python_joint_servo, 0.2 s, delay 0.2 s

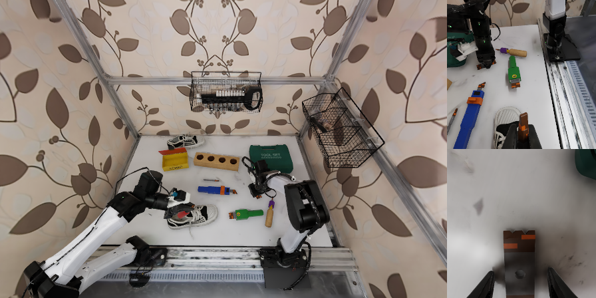R joints 13 98 50 -28 -2 -10, 317 -222 15, 24 9 -97, 39 -92 1, 54. L joints -31 52 46 -42 48 45, 139 80 236, 1 -87 -50, -100 3 -7, 8. Camera -123 -57 912, 63 1 -77, 1 -100 -1
right.servo_j([0.229, 1.712, 0.878, -0.481, -0.026, -0.174])
right.gripper.move(0.054)
left.servo_j([-0.535, 0.903, 0.800, -0.739, 0.834, 0.778])
left.gripper.move(0.008)

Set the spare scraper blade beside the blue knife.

right.servo_j([0.226, 1.739, 0.871, -0.452, -0.036, -0.184])
left.gripper.move(0.000)
